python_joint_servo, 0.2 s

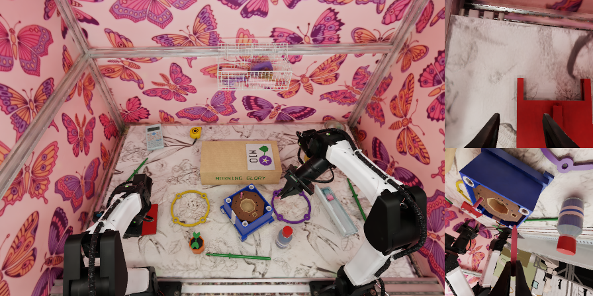R joints 14 99 86 -84 -42 47, 249 -120 182, -27 62 -74, -62 -69 -36, 6. L joints 5 77 42 -55 -31 -92, 188 403 62, -5 50 -86, 99 11 1, 48. Camera -128 62 880, 64 1 -77, 0 -100 -1
right.servo_j([0.253, 1.723, 1.496, -1.470, -0.732, 0.814])
right.gripper.move(0.006)
left.servo_j([0.085, 1.349, 0.739, -0.965, -0.532, -1.606])
left.gripper.move(0.048)

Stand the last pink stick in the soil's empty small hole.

right.servo_j([0.391, 1.879, 1.572, -1.479, -0.833, 1.146])
right.gripper.move(0.000)
left.gripper.move(0.047)
